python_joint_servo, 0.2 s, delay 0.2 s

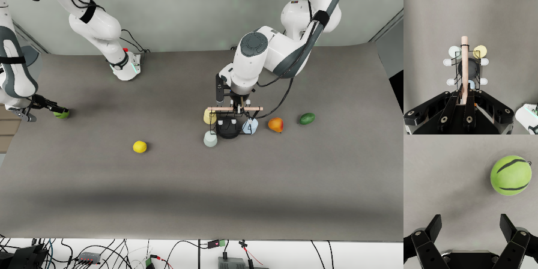R joints -16 8 -23 -134 -2 125 -8, 329 -802 122, -27 13 -95, -48 -88 2, 88. L joints -21 5 -20 -117 2 120 49, 428 160 258, -2 2 -100, -100 1 2, 15. Camera 797 35 936, -34 -4 -94, 0 100 -4
right.servo_j([-0.274, 0.132, -0.409, -2.339, -0.035, 2.176, -0.139])
right.gripper.move(0.088)
left.servo_j([-0.360, 0.087, -0.355, -2.036, 0.034, 2.100, 0.848])
left.gripper.move(0.015)

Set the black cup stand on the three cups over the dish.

right.servo_j([-0.398, 0.331, -0.429, -2.102, 0.050, 2.114, -0.311])
left.servo_j([-0.359, 0.081, -0.354, -2.043, 0.033, 2.102, 0.849])
left.gripper.move(0.000)
